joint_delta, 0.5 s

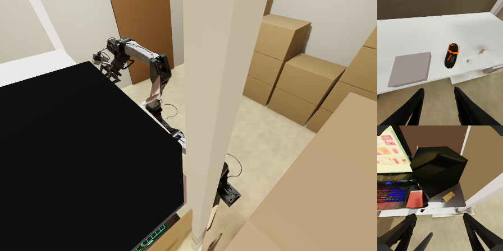R joints -73 66 78 -78 -53 -62, 194 -447 663, 84 1 -54, 0 -100 -2, 92. L joints -78 178 93 22 -46 -59, 215 -130 74, 77 -16 -62, -16 -99 4, 57. Camera 362 493 1162, -44 -55 -71, -78 63 0

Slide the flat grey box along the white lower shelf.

L477512479443429412499
